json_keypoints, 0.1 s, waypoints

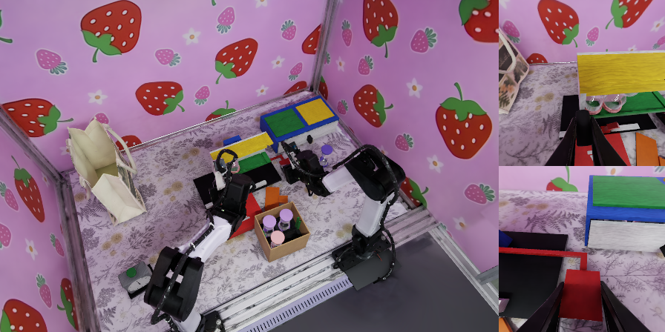R 397 -240 36, 82 7 -56, 8 -100 0, 46. L 368 43 176, 90 -8 -43, -9 -100 0, 20. Camera -185 196 1096, 50 -24 -83, -43 -90 -1
{"right": {"points": [298.2, -247.6, 103.9, 394.3, -206.8, 36.2, 399.6, -272.5, 36.3]}, "left": {"points": [259.7, 52.2, 227.1, 366.2, 23.0, 176.0, 369.5, 62.4, 175.9]}}

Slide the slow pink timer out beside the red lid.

{"right": {"points": [314.0, -219.3, 117.3, 413.2, -177.0, 58.0, 419.8, -231.3, 55.6]}, "left": {"points": [279.3, 87.4, 224.8, 388.3, 74.3, 174.3, 388.5, 103.1, 175.5]}}
